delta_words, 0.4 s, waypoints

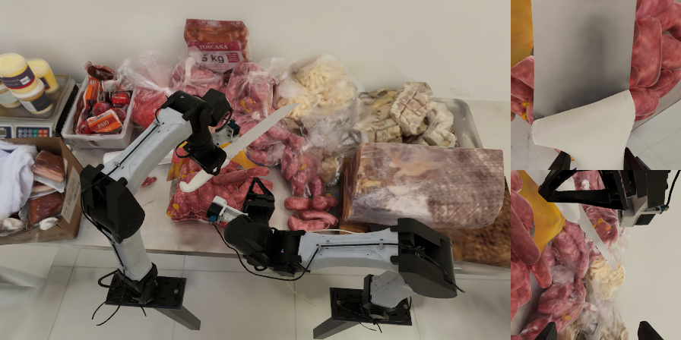R -7 680 378, -8 18 98, 26 -95 19, 62. L -125 710 465, 7 100 4, 72 -2 -70, 38. Camera 914, 0 84 54, 100 0 0

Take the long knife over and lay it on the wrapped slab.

R left 102 down 45 near 3 tipaway 15 ccw 13 tipright 18 close 5 L right 43 down 4 away 30 tipaway 2 close 38
